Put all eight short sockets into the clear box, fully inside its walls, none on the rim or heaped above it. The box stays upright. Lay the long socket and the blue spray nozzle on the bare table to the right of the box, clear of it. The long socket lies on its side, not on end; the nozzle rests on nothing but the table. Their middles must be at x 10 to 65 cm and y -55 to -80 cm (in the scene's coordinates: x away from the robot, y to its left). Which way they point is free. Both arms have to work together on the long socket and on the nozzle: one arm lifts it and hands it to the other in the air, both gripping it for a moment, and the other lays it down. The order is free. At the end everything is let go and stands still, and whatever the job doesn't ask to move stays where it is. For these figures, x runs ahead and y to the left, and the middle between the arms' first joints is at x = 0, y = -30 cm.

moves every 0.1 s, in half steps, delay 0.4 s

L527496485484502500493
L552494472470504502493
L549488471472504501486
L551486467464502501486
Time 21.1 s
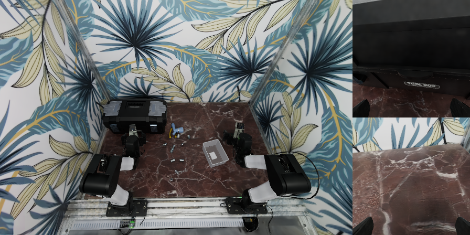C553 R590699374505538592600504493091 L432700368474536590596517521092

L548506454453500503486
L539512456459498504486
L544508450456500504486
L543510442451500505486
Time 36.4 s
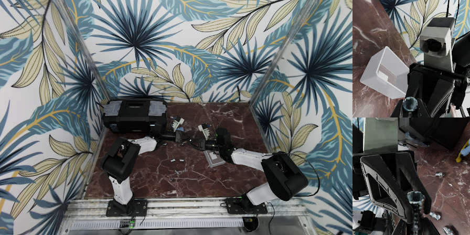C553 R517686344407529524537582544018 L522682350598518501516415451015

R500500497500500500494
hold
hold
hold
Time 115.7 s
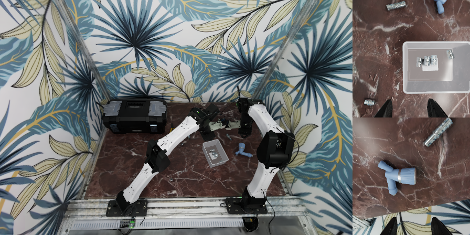C553 R603692361526596491531500595038 L546685354539592509528498404041

L451562529495514512500
L455566533496512511500
L463572534499512508500
L463586534498512510500
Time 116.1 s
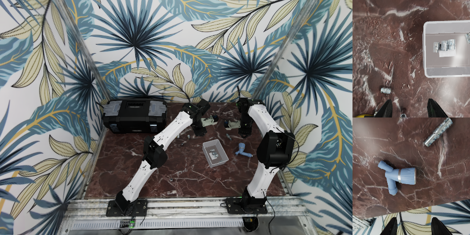C553 R603692361526596491531500595038 L535689362533594507523499403041

L471576527498512507500
L475562532501510504500
L478562529501510504500
L480564522498508507500
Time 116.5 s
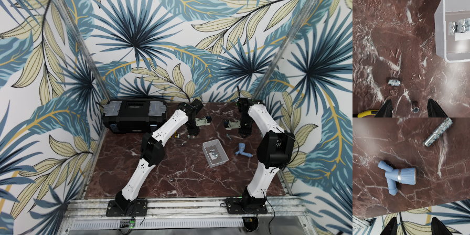C553 R603692361526596491531500595038 L527698366528596504520498402041

L481564518498508507500
L482564513497506508500
L482560510495506507500
L483554511495504507500
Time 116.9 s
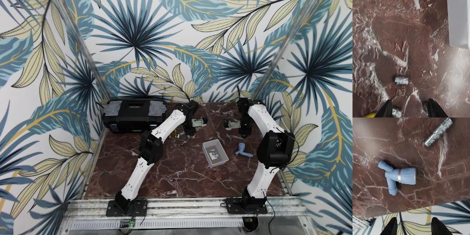C553 R603692361526596491531500595038 L524701370528596505517500401041

L482554510495504507500
L482554507494504508500
L482554507494502508500
L485550505494502508500
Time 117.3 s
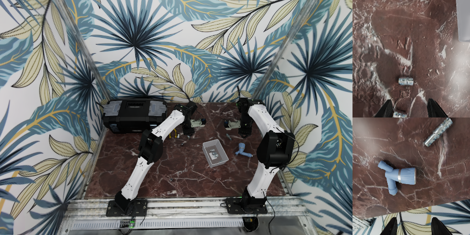C553 R603692361526596491531500595038 L522705372528596505514501401041

L487544503495502507500
L490538503497502505500
L490534503497500505500
L488534502495500507500
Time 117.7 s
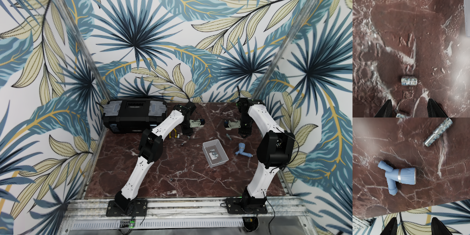C553 R603692361526596491531500595038 L521709373526596504513500401041

L487532500495500507500
L489530499495500507500
L492522499
L494510500
